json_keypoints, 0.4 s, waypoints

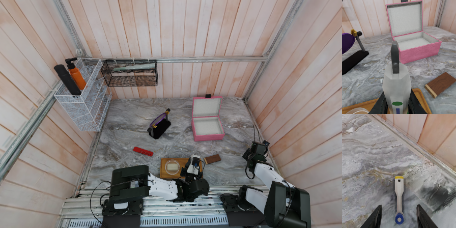R 235 -441 50, 49 -50 -72, -72 -70 0, 48. L 189 -60 130, 95 -23 -22, -25 -97 -7, 26. Camera -115 59 895, 63 -1 -78, -3 -100 -1
{"right": {"points": [177.0, -380.8, 136.3, 259.7, -417.1, 50.3, 210.9, -464.7, 50.4]}, "left": {"points": [74.8, -32.6, 155.7, 183.1, -81.8, 128.0, 194.3, -37.5, 131.2]}}

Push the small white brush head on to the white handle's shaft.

{"right": {"points": [177.3, -380.9, 136.6, 259.7, -417.7, 50.7, 211.7, -464.4, 50.7]}, "left": {"points": [71.8, -36.0, 148.9, 184.5, -72.0, 126.4, 188.9, -52.5, 126.4]}}
